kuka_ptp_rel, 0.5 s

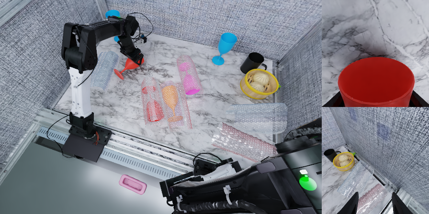R joints -56 39 86 -77 -10 -5, 106 -412 388, 61 -62 -50, -71 -70 0, 50. L joints -5 127 103 -57 3 19, 460 258 47, 14 -6 -99, -40 -91 0, 79. Camera -91 -80 710, 41 13 -90, 30 -95 0

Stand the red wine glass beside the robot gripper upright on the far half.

R: PTP_REL {A1 -1.04, A2 0.38, A3 0.38, A4 -0.30, A5 -1.01, A6 -0.60}
R: GRIP(50.3)
L: PTP_REL {A1 0.76, A2 -0.35, A3 11.06, A4 -8.02, A5 0.64, A6 -0.29}
L: GRIP(66.3)
